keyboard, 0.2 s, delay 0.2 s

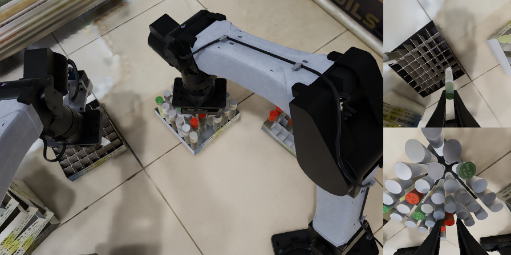R -11 613 299, 1 100 0, 100 -1 -7, 29. L -241 603 241, 5 98 17, 100 -5 1, 15. Camera 705, -5 92 39, 100 5 0

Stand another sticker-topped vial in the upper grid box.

R> x12 L> f3 w3 k2 x5
